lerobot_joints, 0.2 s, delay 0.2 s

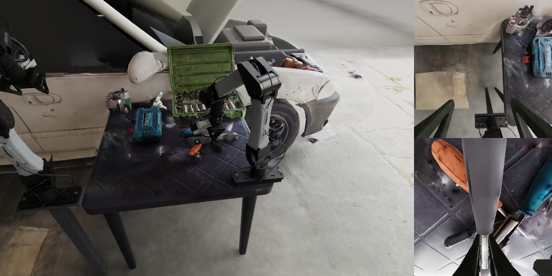R joints 28 95 54 -47 -5 -70, 234 -247 36, -3 10 -100, 99 14 -1, 15. L joints 12 78 98 -85 6 12, 273 431 309, 43 -1 -90, -2 -100 0, 92. Camera -593 -101 730, 76 -11 -64, -14 -99 0
{"right_j1.pos": 28.5, "right_j2.pos": 95.4, "right_j3.pos": 54.1, "right_j4.pos": -47.5, "right_j5.pos": -5.4, "right_j6.pos": -69.6, "right_grip.pos": 17, "left_j1.pos": 12.0, "left_j2.pos": 77.5, "left_j3.pos": 97.5, "left_j4.pos": -84.9, "left_j5.pos": 5.8, "left_j6.pos": 12.1, "left_grip.pos": 100}

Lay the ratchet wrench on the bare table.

{"right_j1.pos": 28.8, "right_j2.pos": 93.7, "right_j3.pos": 60.7, "right_j4.pos": -55.9, "right_j5.pos": -5.5, "right_j6.pos": -70.2, "right_grip.pos": 0, "left_j1.pos": 12.0, "left_j2.pos": 77.5, "left_j3.pos": 97.5, "left_j4.pos": -84.9, "left_j5.pos": 5.8, "left_j6.pos": 12.1, "left_grip.pos": 100}
